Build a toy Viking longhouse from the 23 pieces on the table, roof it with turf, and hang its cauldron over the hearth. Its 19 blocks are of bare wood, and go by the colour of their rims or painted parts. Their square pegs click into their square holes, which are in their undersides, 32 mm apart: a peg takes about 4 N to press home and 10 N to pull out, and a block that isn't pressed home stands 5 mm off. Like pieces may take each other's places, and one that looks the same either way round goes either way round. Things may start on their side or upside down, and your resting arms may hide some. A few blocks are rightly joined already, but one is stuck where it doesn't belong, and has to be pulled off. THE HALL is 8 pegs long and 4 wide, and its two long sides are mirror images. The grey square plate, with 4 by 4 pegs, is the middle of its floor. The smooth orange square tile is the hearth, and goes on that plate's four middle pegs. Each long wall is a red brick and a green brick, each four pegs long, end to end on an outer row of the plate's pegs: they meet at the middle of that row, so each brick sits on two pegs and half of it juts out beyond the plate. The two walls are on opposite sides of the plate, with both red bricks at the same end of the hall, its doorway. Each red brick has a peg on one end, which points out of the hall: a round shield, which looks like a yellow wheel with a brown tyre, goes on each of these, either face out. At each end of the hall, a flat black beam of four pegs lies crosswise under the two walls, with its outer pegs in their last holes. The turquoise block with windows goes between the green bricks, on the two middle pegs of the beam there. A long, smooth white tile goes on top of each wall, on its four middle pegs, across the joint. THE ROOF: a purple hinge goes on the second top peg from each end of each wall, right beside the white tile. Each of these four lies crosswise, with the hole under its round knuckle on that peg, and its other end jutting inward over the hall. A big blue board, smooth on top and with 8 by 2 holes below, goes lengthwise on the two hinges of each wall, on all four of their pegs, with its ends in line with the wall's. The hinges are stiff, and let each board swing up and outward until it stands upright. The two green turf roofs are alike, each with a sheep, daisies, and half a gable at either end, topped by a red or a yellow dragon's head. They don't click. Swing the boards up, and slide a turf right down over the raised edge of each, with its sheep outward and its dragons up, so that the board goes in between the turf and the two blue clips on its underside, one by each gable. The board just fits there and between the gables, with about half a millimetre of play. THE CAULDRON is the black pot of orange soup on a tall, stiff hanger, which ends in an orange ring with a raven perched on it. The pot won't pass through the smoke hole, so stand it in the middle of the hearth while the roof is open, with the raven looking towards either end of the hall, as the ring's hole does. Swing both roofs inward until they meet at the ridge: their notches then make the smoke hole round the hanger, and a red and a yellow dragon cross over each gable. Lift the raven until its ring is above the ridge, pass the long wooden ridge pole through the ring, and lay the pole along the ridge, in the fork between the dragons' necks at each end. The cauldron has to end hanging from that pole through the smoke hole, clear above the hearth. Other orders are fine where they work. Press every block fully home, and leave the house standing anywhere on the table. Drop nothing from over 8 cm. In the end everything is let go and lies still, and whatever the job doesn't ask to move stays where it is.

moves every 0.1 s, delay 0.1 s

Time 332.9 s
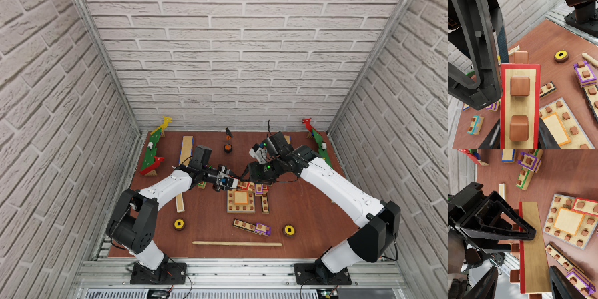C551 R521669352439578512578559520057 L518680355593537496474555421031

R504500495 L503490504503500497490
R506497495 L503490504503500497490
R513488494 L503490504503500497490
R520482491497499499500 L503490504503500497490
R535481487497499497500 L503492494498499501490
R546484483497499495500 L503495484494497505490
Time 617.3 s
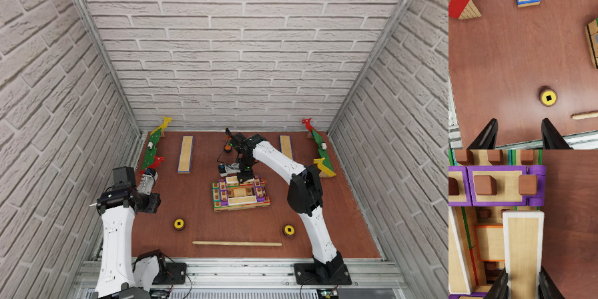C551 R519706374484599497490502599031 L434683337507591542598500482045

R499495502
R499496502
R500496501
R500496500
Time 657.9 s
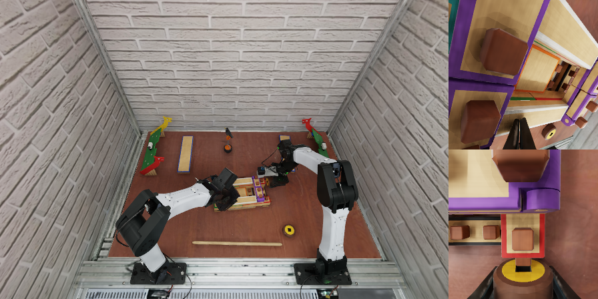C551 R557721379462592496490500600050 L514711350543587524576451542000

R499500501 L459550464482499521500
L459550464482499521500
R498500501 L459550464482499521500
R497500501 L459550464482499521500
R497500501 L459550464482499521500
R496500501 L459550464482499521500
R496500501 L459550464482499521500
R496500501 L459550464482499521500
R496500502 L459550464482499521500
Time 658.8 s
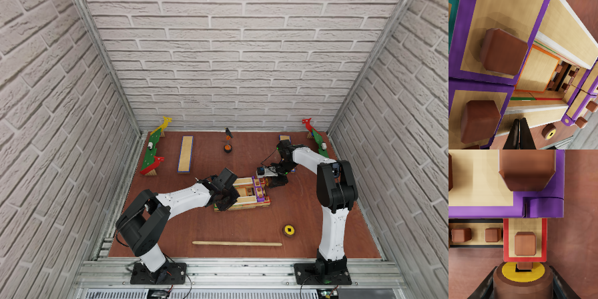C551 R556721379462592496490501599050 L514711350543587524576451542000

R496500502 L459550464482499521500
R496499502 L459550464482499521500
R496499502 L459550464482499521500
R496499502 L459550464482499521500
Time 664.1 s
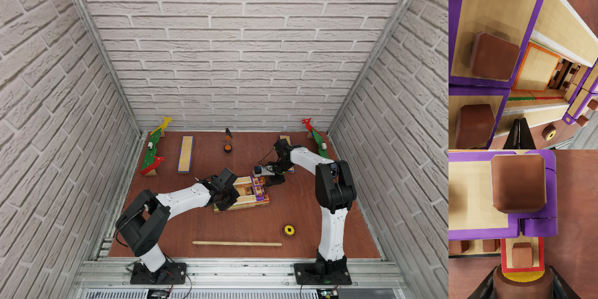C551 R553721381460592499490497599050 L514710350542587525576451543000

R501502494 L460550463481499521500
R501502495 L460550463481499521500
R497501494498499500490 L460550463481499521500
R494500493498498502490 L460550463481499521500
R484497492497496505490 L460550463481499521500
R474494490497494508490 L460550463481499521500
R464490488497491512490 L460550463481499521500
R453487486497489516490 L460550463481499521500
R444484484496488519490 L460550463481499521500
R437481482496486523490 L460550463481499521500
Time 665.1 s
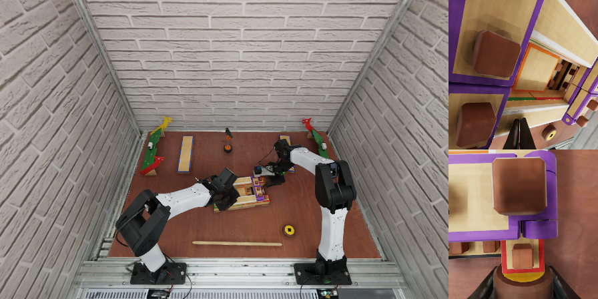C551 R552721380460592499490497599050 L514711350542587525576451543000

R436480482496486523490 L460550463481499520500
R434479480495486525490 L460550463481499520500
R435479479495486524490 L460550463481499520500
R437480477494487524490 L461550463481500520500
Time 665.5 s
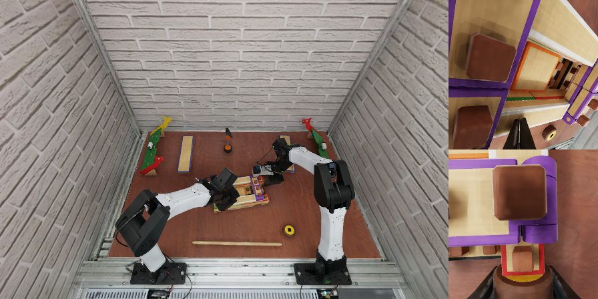C551 R551721382460592499487496599050 L513710350542587525576451543000

R437480476493488525490 L461550463481500520500
R436479475493488526490 L461550463481500520500
R434476475492488528490 L461550463481500520500
R431474474492488530490 L462550463481500520500
R430473474492488531490 L461550463481500520500
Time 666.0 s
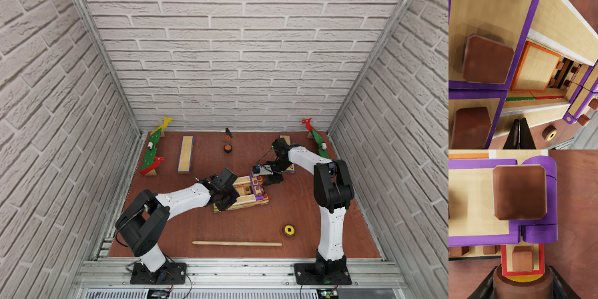C551 R550721382460591499486495599050 L513710350542587525576451543000

R429472473492488532490 L462550463481500520500
R430472473491488531490 L462550463482500520500
R431473472491488531490 L462550463482500520500
R437475474491489528490 L462550464482500520500
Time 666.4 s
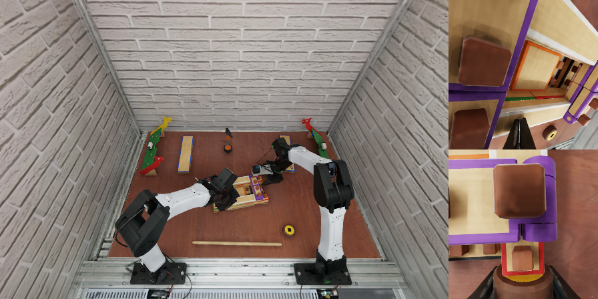C551 R550720382458591500485494599050 L513710350542587525576452543000

R443478475491491525490 L462550464482500520500
R458484479492493519490 L462551464482500520500
R472490483492496512490 L462550464482500520500
R486496487493498506490 L462550464482500520500
R500501491494500500490 L462550464482500520500
R505503492494501498490 L462550464482500520500
R509505494495502496490 L462550464482499520500
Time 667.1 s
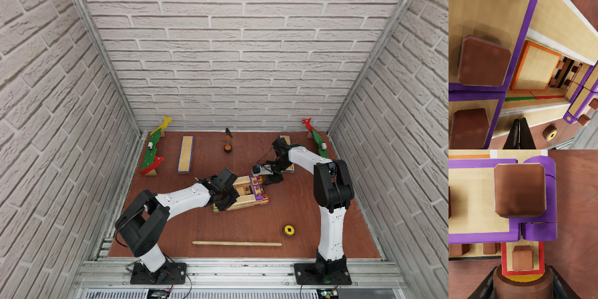C551 R550721382458591499486495599050 L513710350542587525576452543000

R506503496496501497490 L462550464482499520500
R503502497497500498490 L462550463481499520500
R502501497 L462550463481499520500
R501501498 L462550463481499520500
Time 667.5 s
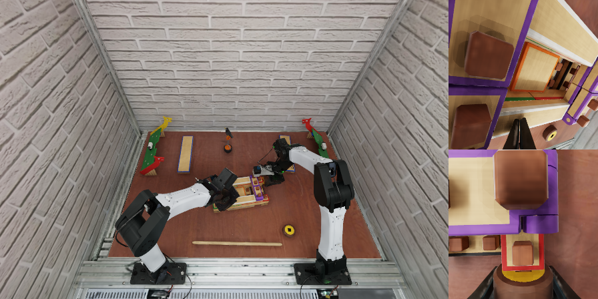C551 R552721381460592497487497599050 L513711350542587525576451543000

R501501498 L462550463481499520500
R501501498 L462550463481499520500
R501501498 L462550463481499520500
R501501498 L462550463481499520500
R497500497498499500490 L462550463481499520500
R493499496499498502490 L462550463481499520500
R483496494499496505490 L462550463481500520500
R473493491498495509490 L462550463481499520500
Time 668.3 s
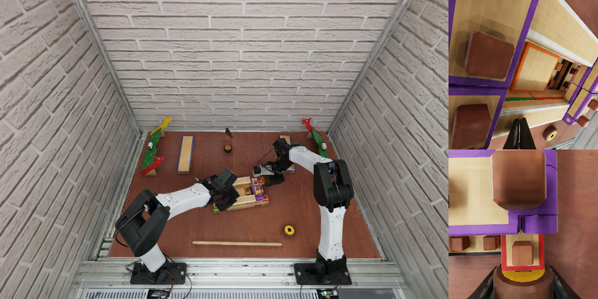C551 R552721381460592496487498599050 L513711350542587525576451543000

R463490488498493513490 L462550463481499520500
R452486486497491517490 L462550463481499520500
R443483483497489520490 L462550463481500520500
R435480481496488523490 L462550463481500520500
R436479479496488524490 L462550463481500520500
R433478478495488525490 L462550463481500520500
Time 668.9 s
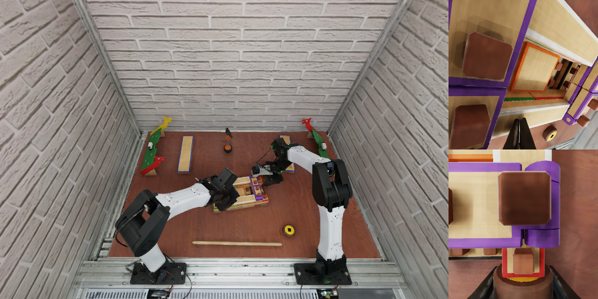C551 R550721381460592496484497599050 L513711350541588525576452543000

R435478477495489525490 L462550463481500519500
R436478476494489525490 L462550463481500519500
R435477475494490526490 L463550463482500519500
R435476475494490527490 L463550463482500519500
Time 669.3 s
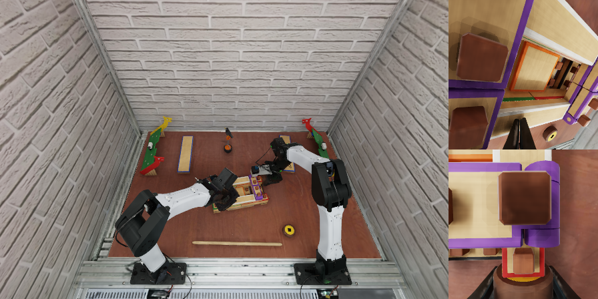C551 R549721382460592496483497599050 L513711350541588525576452543000

R432474474493489529490 L463550463482500519500
R429471473493489531490 L463550463481500519500
R428470473492489532490 L463550463481500519500
R427469472492489533490 L463550463482500519500
R428469472492489533490 L463550463482500519500
R428469472492489533490 L463550463481500519500
R434472474492490530490 L463550463481500519500
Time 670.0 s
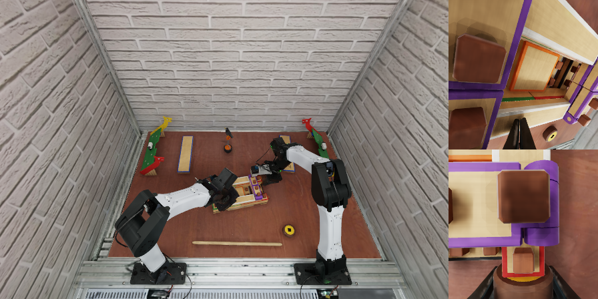C551 R549721382459591497483496598050 L513711350541588525576452543000

R440475475493491527490 L464550463482500519500
R455481480494494521490 L464550463481500519500
R470487485495496514490 L463550463481500519500
R484493489496498508490 L463550463481500519500
R498498493496501502490 L464550463481500519500
R503500495497501499490 L464550463481500519500
R508502497498502497490 L463550463481500519500
R506501499 L463550463482500519500
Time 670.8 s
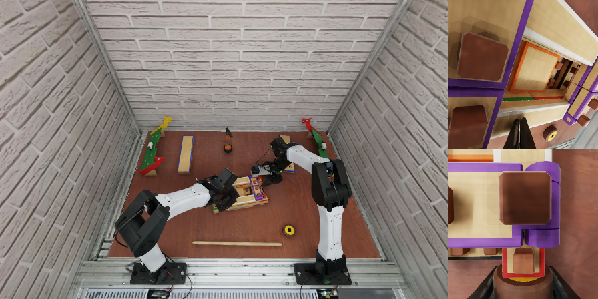C551 R549721381460592495483498599050 L513711350541588525576452543000

R505501500 L463550464482500519500
R503501499 L463550464482500519500
R503501499 L463550463482500519500
R502501499 L463550463482500519500
R503501499 L463550463482500519500
R503501499 L463550464482500519500
R503501499 L463550464482500519500
R504501497500503499490 L463550463482500519500
R505501494500504499490 L463550463482500519500
R507501491500507499490 L463550463482500519500
R509500488500509499490 L463550463481500519500
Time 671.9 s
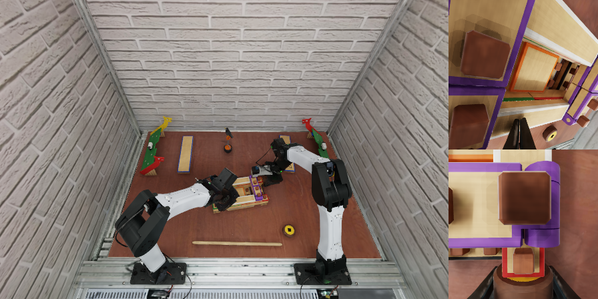C551 R550721381460592496485498599050 L513711350541588525576452543000

R512500484499510499490 L463550463481500519500
R511501483499510499490 L462550464482500520500
R511500484499511499490 L462550464482500520500
R510500484499511500490 L461550465482499520500
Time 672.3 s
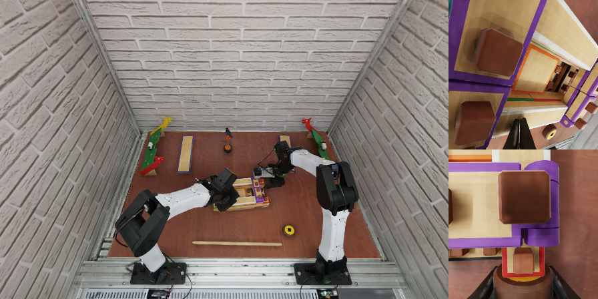C551 R552721378460591499493498600050 L513711350542587524576451543000

R509500486499510500490 L461550465482499521500
R508500488499509500490 L460550466483499521500
R505500492500507500490 L460550466483499521500
R503500494500505500490 L459550467483499521500
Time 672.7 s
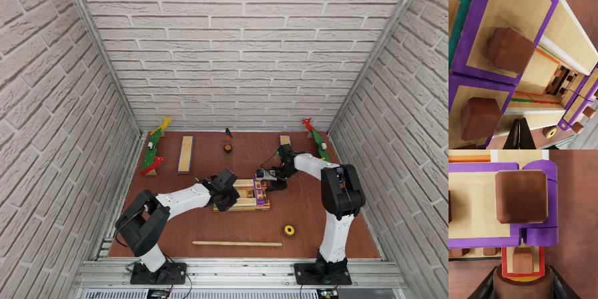C551 R554721374460591502500498600050 L514711349543587523576451543000

R503500495500504500516 L459550467483499521500
R502500496500504500516 L459550467483499521500
R502500496500503500514 L459550467483499521500
R502501499 L459550467483498521500
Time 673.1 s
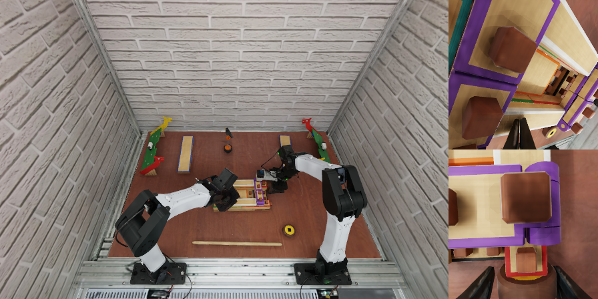C551 R555721373459591501503500600064 L514711349543587523576451543000

R502501501 L459550467483499521500
R502501502503501499500 L459550467483499521500
R502501503503501499500 L459550467483498521500
R502502503503501499500 L459550467483499521500
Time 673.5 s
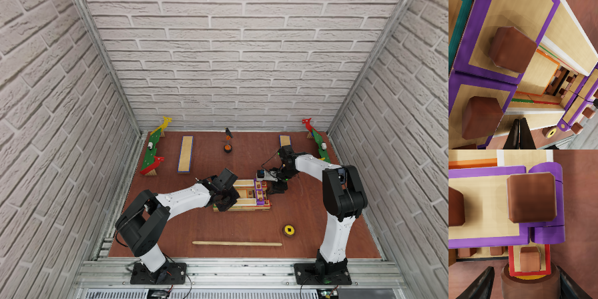C551 R555721372459591501504501600065 L514711349543587523576451543000

R502502503503501499500 L459550467483498521500
R502501503503500499500 L459550467483498521500
R503498503503500499500 L459550467483498521500
R504494503503500499500 L459550467483498521500
R506482501503500498500 L459550467483498521500
R508470500503500498500 L459550467483498521500
R509459485501501496500 L459550467483498521500
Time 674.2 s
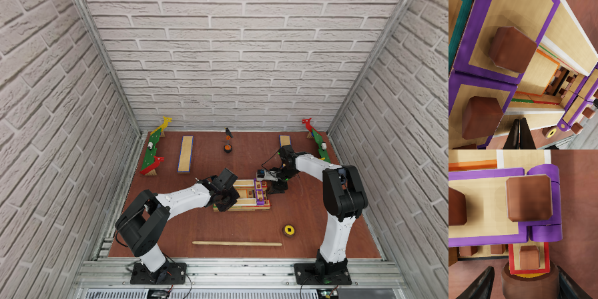C551 R555719372459591501505501600065 L514711349543587523576451543000

R509455471499501494500 L459550467483498521500
R510461447495501489500 L459550467483498521500
R512470430492502484500 L459550467483498521500
R515486415488502478512 L459550467483498521500
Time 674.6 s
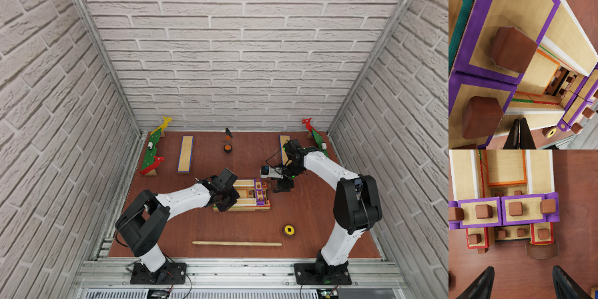C551 R556704363461592500506502600065 L514711349543587523576451543000

R520496412486504473512 L459550467483498521500
R526509422488505462507 L459550467483498521500
R530518431490506453500 L459550467483498521500
R533524450499505446500 L459550467483498521500
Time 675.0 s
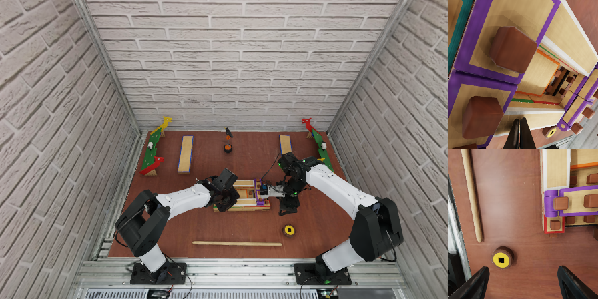C551 R557699336483598486507515599076 L514711349543587523576451543000

R537525465507504442500 L459550467483498521500
R536525484512503452500 L459550467483498521500
R533525497514502462500 L459550467483498521500
R528522506513502476500 L459550467483498521500
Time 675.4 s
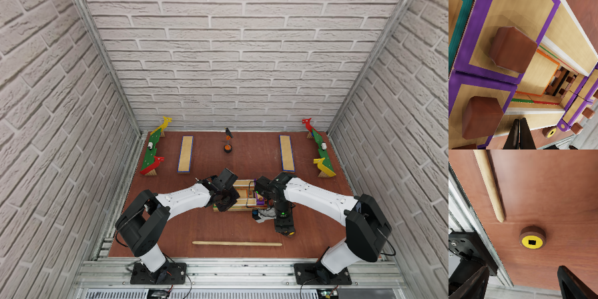C551 R562706321529595484512513598076 L514711349543587523576451543000

R521519509511500485500 L459550467483498521500
R513516510509498491500 L459550467483498521500
R508514510507497494500 L459550467483498521500
R505511510506497495500 L459550467483498521500
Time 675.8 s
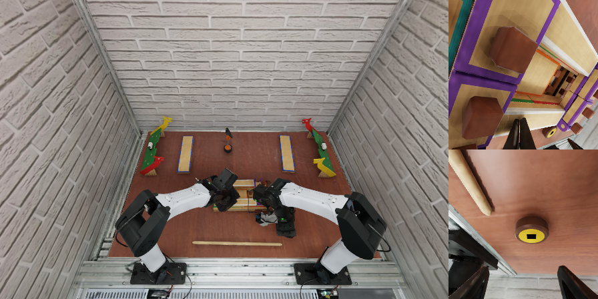C551 R567709320540591488517505598076 L514711349543587523576451543000

R505510508505497495500 L459550467483498521500
R506509507505497495500 L459550467483498521500
R506509507505496496500 L459550467483498521500
R506508507504496496500 L459550467483498521500
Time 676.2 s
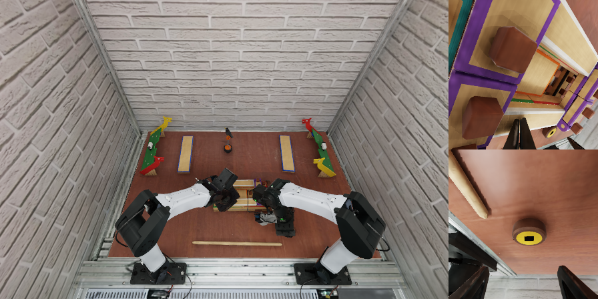C551 R567710321540591489518504598076 L514711349543587523576451543000

R506508507504496496500 L459550467483498521500
R506507507504496496500 L459550467483498521500
R506507507504496496500 L459550467483498521500
R506507507504496496500 L459550467483498521500
R506507507504496495500 L459550467483498521500
R506507507504496496500 L459550467483498521500
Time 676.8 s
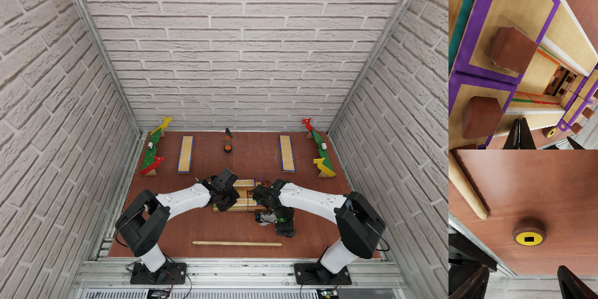C551 R567711321541591489518504598076 L514711349543587523576451543000

R505506506504497496500 L459550467483498521500
R504505505503497496500 L459550467483498521500
R504505505503497496500 L459550467483498521500
R504505505503497497500 L459550467483498521500
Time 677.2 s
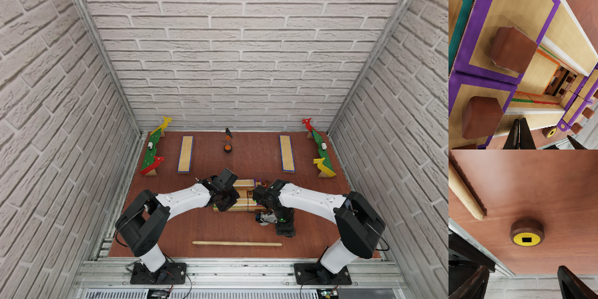C551 R567711322541591490517503598076 L514711349543587523576451543000

R504505504503497497500 L459550467483498521500
R504505504503497497500 L459550467483498521500
R504504504503497497500 L459550467483498521500
R504504504503497497500 L459550467483498521500
R504504505503497497500 L459550467483498521500
R504504504503497497500 L459550467483498521500
R504504504503497497500 L459550467483498521500
R504504504503497497500 L459550467483498521500
R504504505503497497500 L459550467483498521500
R504504505503497497500 L459550467483498521500
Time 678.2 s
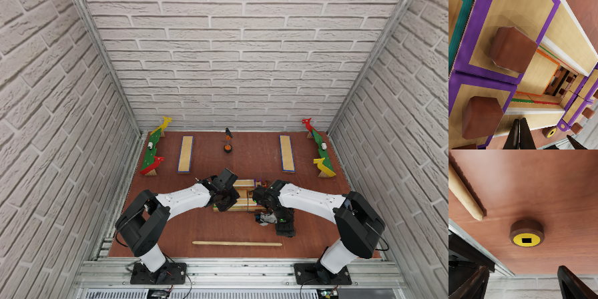C551 R568711322542590491517502599076 L514711349543587523576451543000

R503503504502498497500 L459550467483498521500
R503503503502498498500 L459550467483498521500
R503503503501498498500 L459550467483498521500
R502503503501498498500 L459550467483498521500
R504508503502496497500 L459550467483498521500
R505514503502495497500 L459550467483498521500
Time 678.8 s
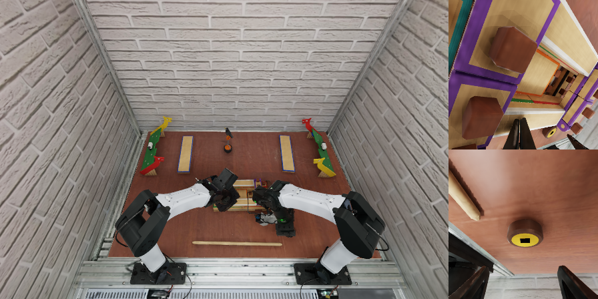C551 R568712322542590492516501599076 L514711349543587523576451543000

R507522503502493497500 L459550467483498521500
R506525504502493497500 L459550467483498521500
R505524506502493498500 L459550467483498521500
R503519507503494498500 L459550467483498521500
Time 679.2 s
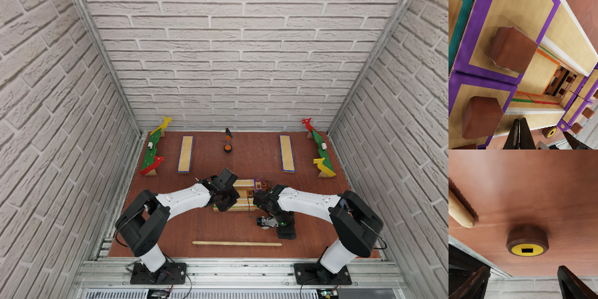C551 R570717321545589493513501599076 L514711349543587523576451543000

R502516507503495499500 L459550467483498521500
R502514507502496499500 L459550467483498521500
R503514505502496499500 L459550467483498521500
R504513505502496499500 L459550467483498521500
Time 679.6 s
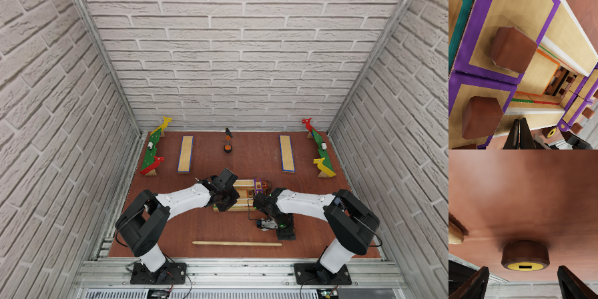C551 R570721322545589495511500599076 L514711349543587523576451543000

R505513504502497498500 L459550467483498521500
R505511505501497498500 L459550467483498521500
R505511505501498498500 L459550467483498521500
R504508504 L459550467483498521500
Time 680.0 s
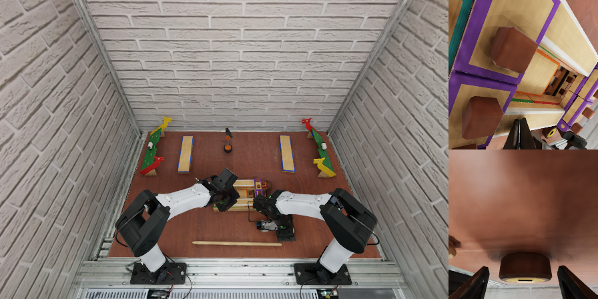C551 R570724322545589496509500600076 L514711349543587523576451543000

R504505503501498498500 L459550467483498521500
R504504503501498498500 L459550467483498521500
R504503503 L459550467483498521500
R505503503501498498500 L459550467483498521500
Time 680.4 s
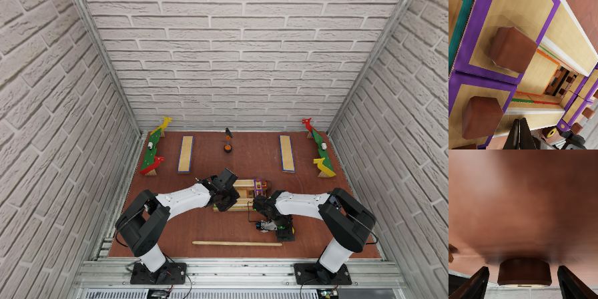C551 R570725322544590496509500600076 L514711349543587523576451543000

R505503503501498498500 L459550467483498521500
R505503503501498498500 L459550467483498521500
R505503502501498498500 L459550467483498521500
R505502503501498498460 L459550467483498521500
R505502503501498498460 L459550467483498521500
R504502503501498498460 L459550467483498521500
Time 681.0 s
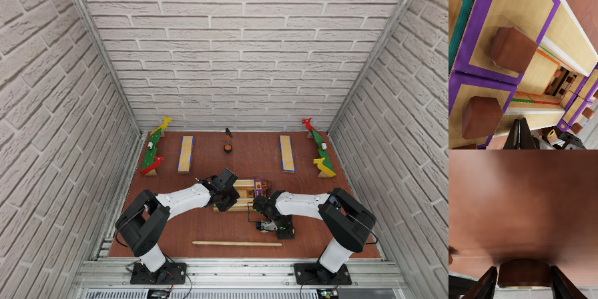C551 R570725322544590496509500600054 L514711349543587523576451543000

R504502503501498498460 L459550467483498521500
R504502503501498498460 L459550467483498521500
R504502503501498498460 L459550467483498521500
R504502503 L459550467483498521500
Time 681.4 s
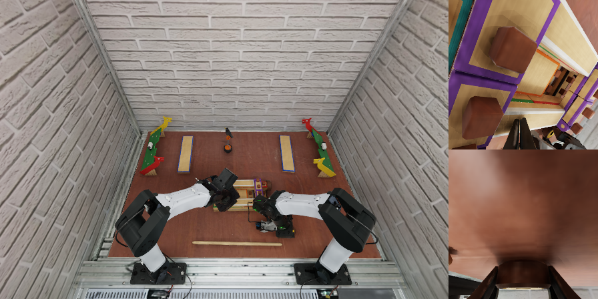C551 R570725322544590496509500600050 L514711349543587523576451543000

R504502502 L459550467483498521500
R504502501 L459550467483498521500
R503501501 L459550467483498521500
R503501501 L459550467483498521500
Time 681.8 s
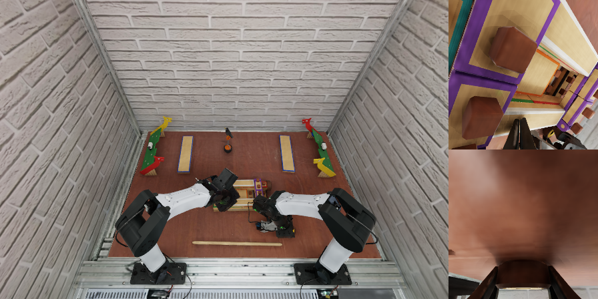C551 R571725322545589497507499600050 L514711349543587523576451543000

R503501501 L459550467483498521500
R503501500 L459550467483498521500
R503501500 L459550467483498521500
R503501500 L459550467483498521500
R503501500 L459550467483498521500
R503501500 L459550467483498521500
R503501500 L459550467483498521500
R502498500 L459550467483498521500
R502494500 L459550467483498521500
R502484500 L459550467483498521500
R502474500 L459550467483498521500
R500460499499501501490 L459550467483498521500
R497448501500501503490 L459550467483498521500
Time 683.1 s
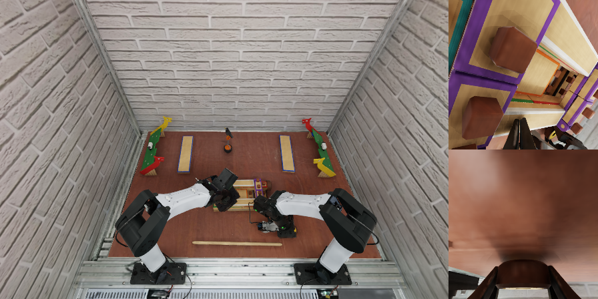C551 R572723322547588498506499600050 L514711349543587523576451543000

R495437496495502511490 L459550467483498521500
R497430488488503518490 L459550467483498521500
R495428478482502532490 L459550467483498521500
R489429471478499543490 L459550467483498521500
